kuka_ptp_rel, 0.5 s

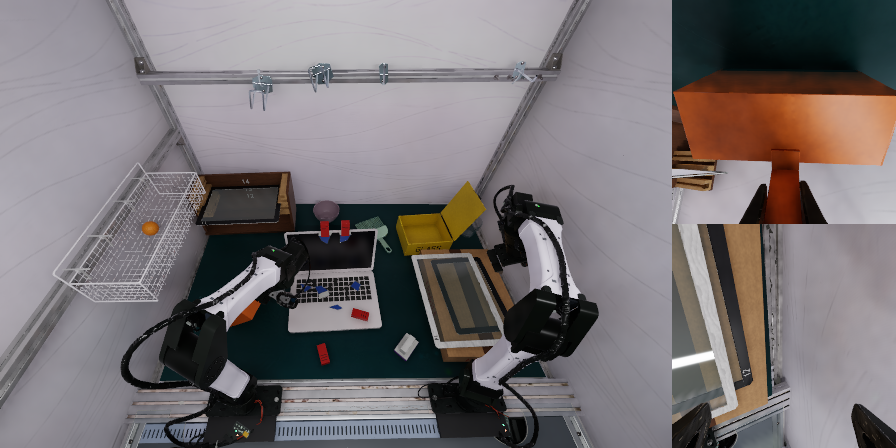R joints -18 97 98 -84 27 -18, 284 -474 223, -2 -46 -89, -1 -89 46, 92. L joints -26 89 66 -72 -45 79, 272 307 145, 26 66 -71, -94 35 -2, 22. Camera -134 52 890, 66 0 -75, -1 -100 0

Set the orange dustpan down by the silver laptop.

R: GRIP(91.7)
L: PTP_REL {A1 -3.20, A2 1.85, A3 -2.65, A4 3.91, A5 4.77, A6 -2.84}
L: GRIP(19.4)
